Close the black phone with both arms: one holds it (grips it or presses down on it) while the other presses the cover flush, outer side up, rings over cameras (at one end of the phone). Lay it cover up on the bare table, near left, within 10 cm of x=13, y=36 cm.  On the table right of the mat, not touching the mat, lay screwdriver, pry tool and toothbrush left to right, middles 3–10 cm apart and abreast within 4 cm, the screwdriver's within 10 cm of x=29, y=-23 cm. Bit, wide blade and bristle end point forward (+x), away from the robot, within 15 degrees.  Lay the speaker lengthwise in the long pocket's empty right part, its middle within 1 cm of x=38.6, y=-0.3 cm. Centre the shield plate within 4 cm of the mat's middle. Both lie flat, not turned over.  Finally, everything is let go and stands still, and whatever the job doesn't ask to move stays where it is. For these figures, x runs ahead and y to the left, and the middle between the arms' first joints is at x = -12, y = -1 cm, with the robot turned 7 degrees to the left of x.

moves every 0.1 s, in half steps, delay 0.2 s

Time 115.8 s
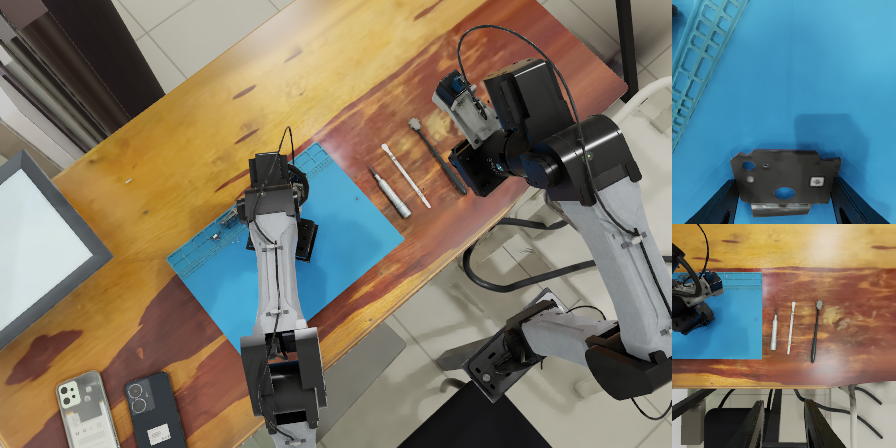C574 R541697333470589533576501565030 L475770316501600500598499479065

R499494502 L494496501
R499494502 L496496499
R499496502 L497496500
L497496500
L497496500
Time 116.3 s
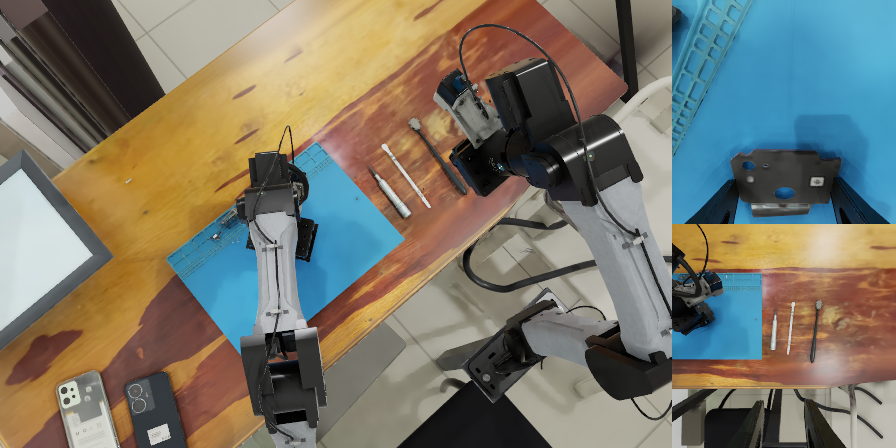C574 R541696333470589534576501565030 L475770316501600500598499479065

hold
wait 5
R500502500498498499540 L500498500500500500517
R500502500500498500540 L500498500500500500517
R499502502500498500540 L500498500500500500512
R499502502500500500523
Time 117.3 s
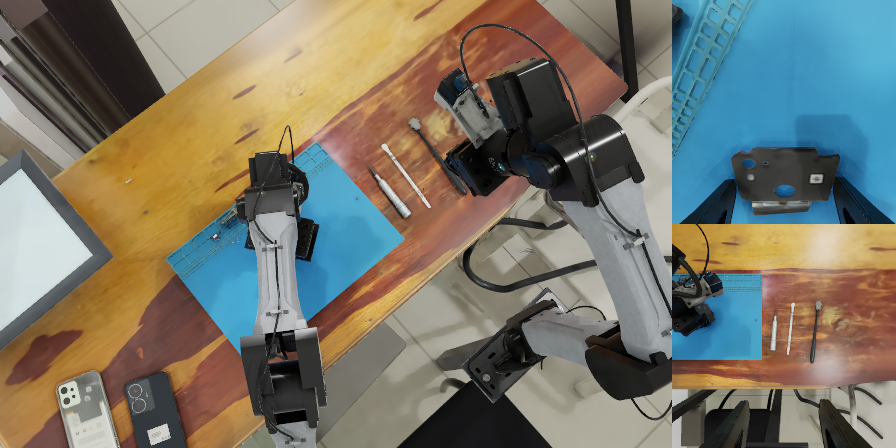C574 R541696333469589534576501565060 L475770316501600500598499479075

R499502502500500500511
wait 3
L499448512513500502500
L496396522526500504500
L496350522529500504500
L498320516529500504500
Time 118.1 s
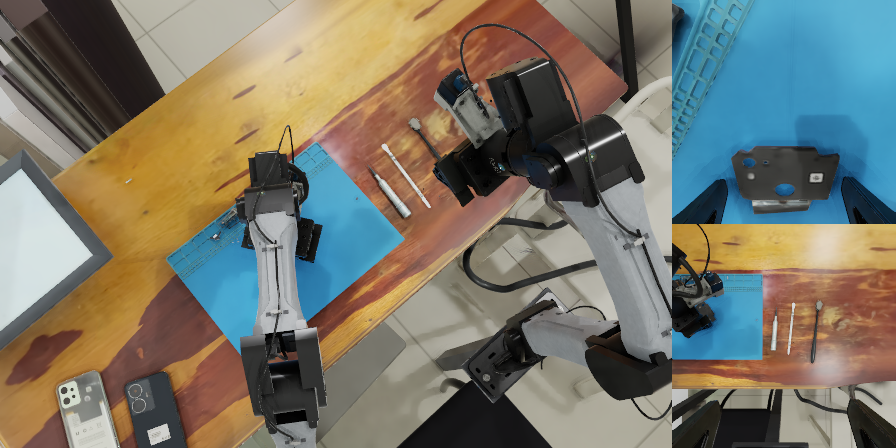C574 R541696333469589534576501565092 L475768317501600501598500479081

L491324499525494503500
L485344477517490500500
L469354428514476498500
L447352397518462496500
L431354361525450496500
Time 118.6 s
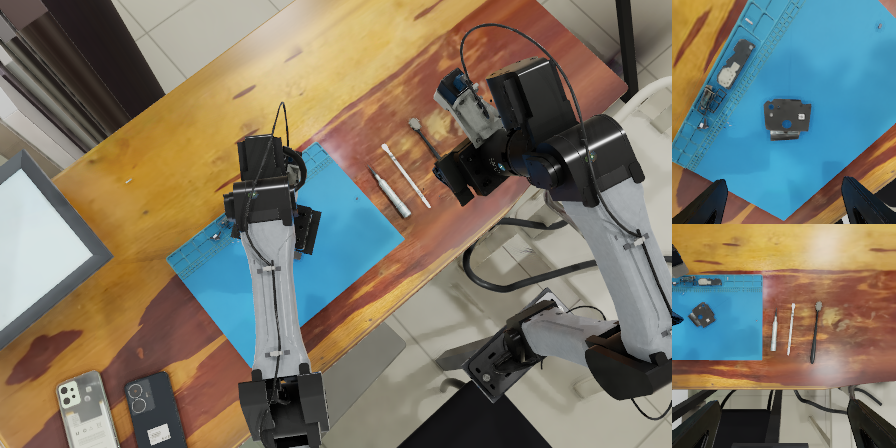C574 R541696333469589534576501565092 L475739315499599512598503481081

L431364343530444497500
L437388342530444497500
L438406351529446494500
L436418360530446497500
L437420365530448500500
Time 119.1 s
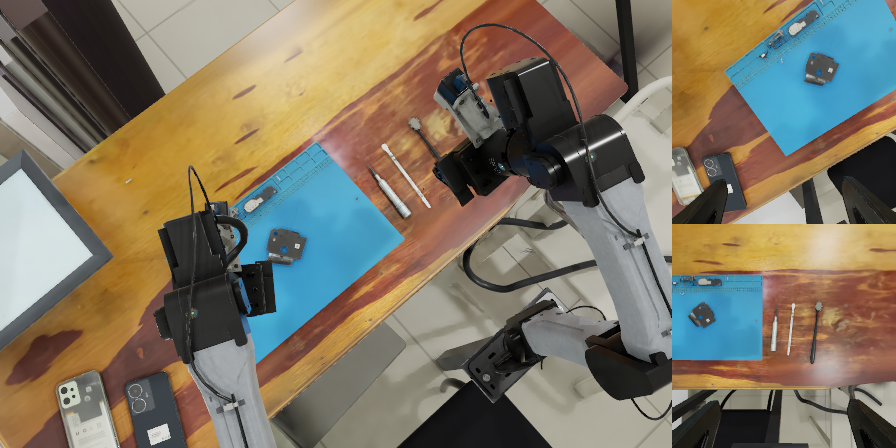C574 R541696333469589534576501565092 L459709285491596527599505516081

L439436366528450503500
L439450366526450504500
L444486383514456501500
L449510404508464496500
L464522437502476494500
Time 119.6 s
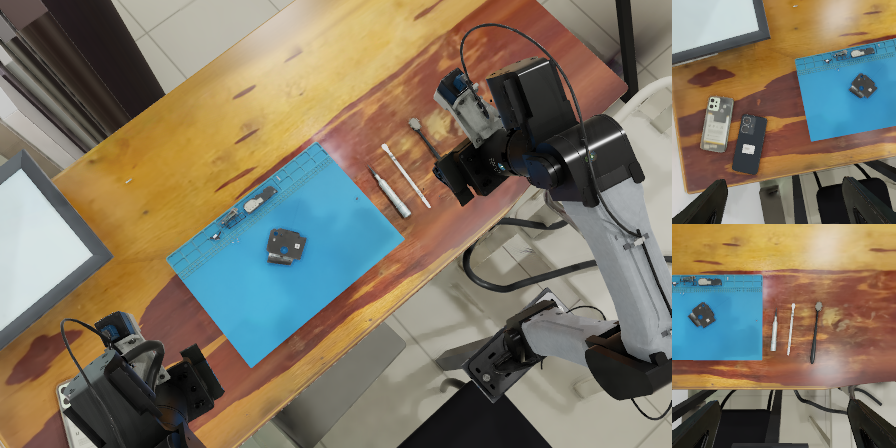C574 R541696333469589534576501565092 L443692255471587540584503554081

L477520461502488494500
L495512484
L502510494
L506510502
L506510502
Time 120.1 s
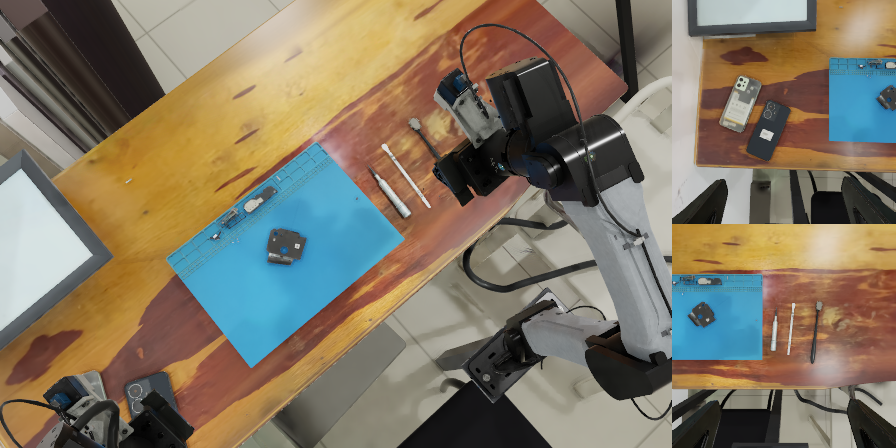C574 R541696333469589534576501565092 L436693243466587535573501568081

L504510501
L504510501
L503506502
hold
hold
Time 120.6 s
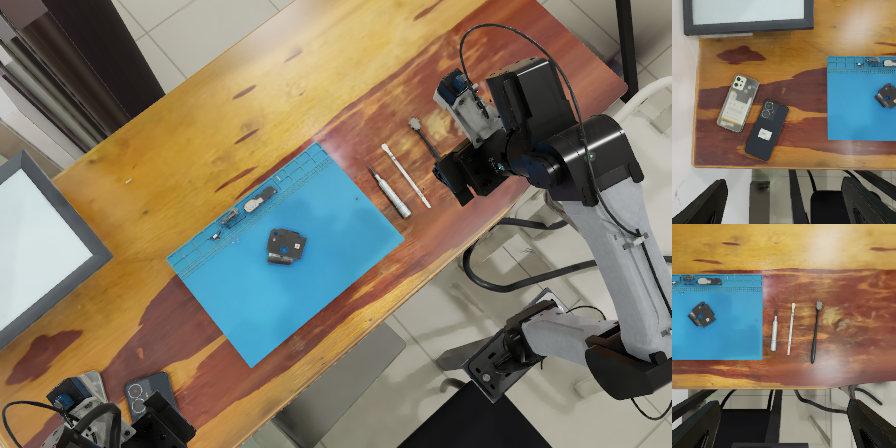C574 R541696333469589534576501565092 L437694243467587536574500567081

hold
hold
hold
hold
hold
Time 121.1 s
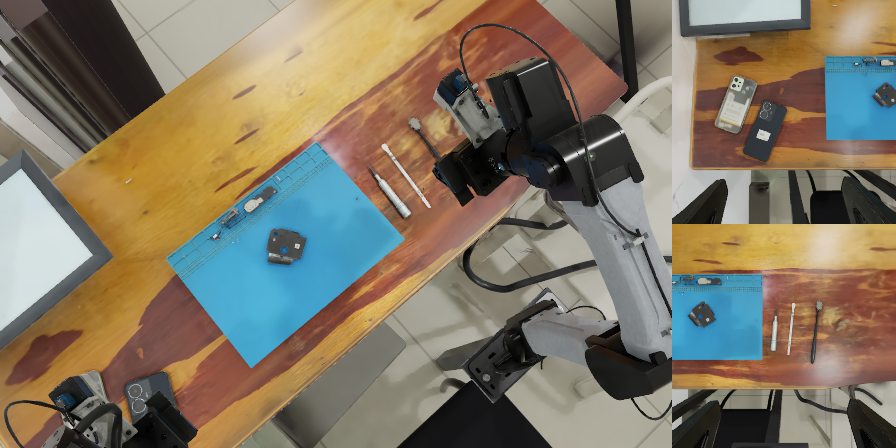C574 R541696333469589534576501565092 L437694243468587537575499566081

hold
hold
hold
hold
hold
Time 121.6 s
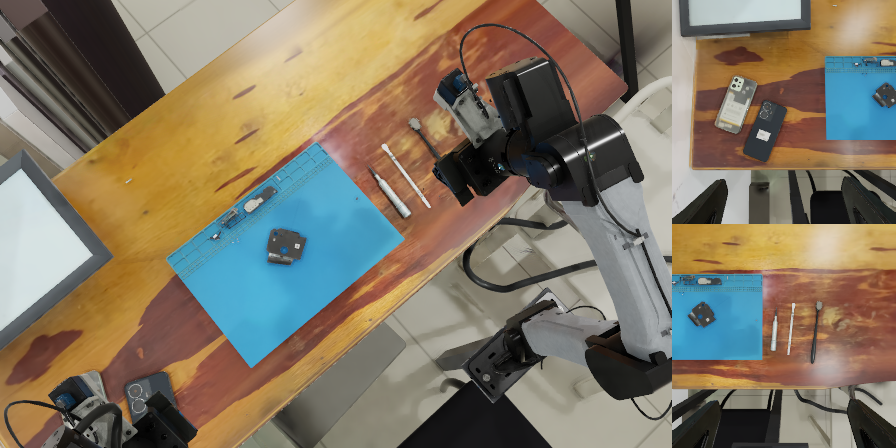C574 R541696333469589534576501565092 L437694243468587537575499566081

hold
hold
hold
hold
hold
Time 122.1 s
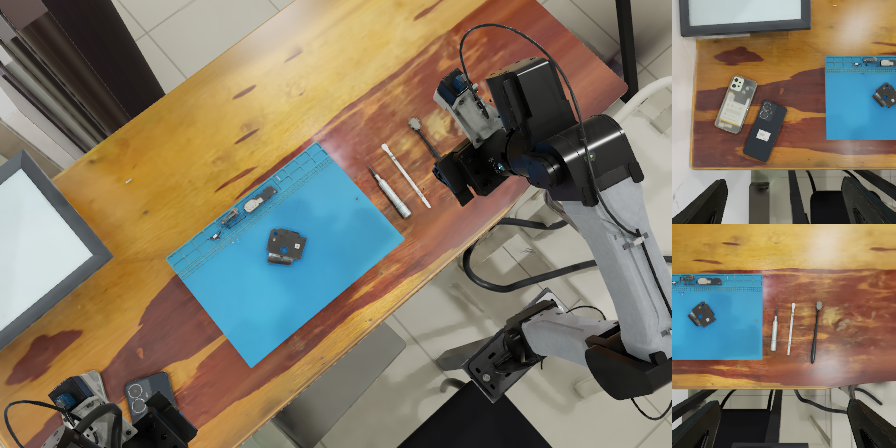C574 R541696333469589534576501565092 L437694243468587537575499566081

done
